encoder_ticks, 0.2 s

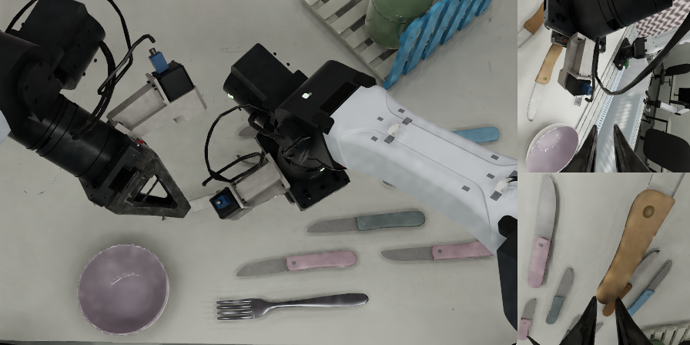R joints 45 109 82 -58 1 -76, 257 -38 69, 6 6 -100, 83 54 9, 22. L joints -22 87 77 -83 51 23, 182 90 215, -31 -71 -63, -55 -40 73, 20. Camera -2 -3 853, 32 1 -95, 1 -100 -1
2564,3283,2981,1384,2057,1184,22,1798,3036,2928,1107,2623,2311,20

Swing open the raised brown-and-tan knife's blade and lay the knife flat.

2571,3346,3024,1350,2041,1281,0,1801,3026,2929,1107,2619,2315,20
